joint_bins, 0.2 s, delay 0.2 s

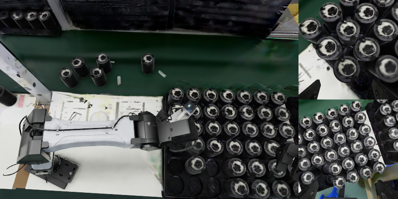R joints -13 75 97 -83 -6 -12, 272 -371 306, 49 0 -87, 1 -100 0, 95. L joints -61 113 97 -47 -21 -33, 284 -64 146, 53 -20 -83, -40 -92 -3, 84. Camera 70 -52 801, 38 16 -91, 38 -92 0

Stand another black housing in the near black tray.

128 128 128 128 128 128 255 143 125 122 134 136 141 226
